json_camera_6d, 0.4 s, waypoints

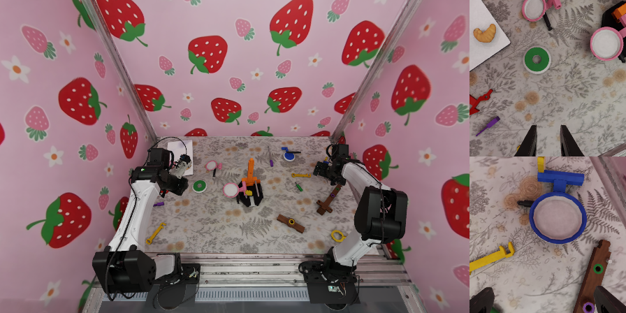R 455 93 940, 17 24 95, 90 35 -26, 95. L -213 119 786, 23 26 94, 90 32 -31, 24. Camera 886, -1 -63 -78
{"right": {"position": [0.455, 0.093, 0.940], "rotation": [0.397, -0.904, 0.158, 0.901, 0.351, -0.255], "gripper": 0.095}, "left": {"position": [-0.213, 0.119, 0.786], "rotation": [0.382, -0.911, 0.158, 0.895, 0.322, -0.307], "gripper": 0.024}}

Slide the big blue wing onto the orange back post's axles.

{"right": {"position": [0.501, 0.071, 1.000], "rotation": [0.471, -0.875, 0.114, 0.856, 0.422, -0.300], "gripper": 0.095}, "left": {"position": [-0.213, 0.120, 0.786], "rotation": [0.382, -0.911, 0.158, 0.896, 0.322, -0.307], "gripper": 0.023}}
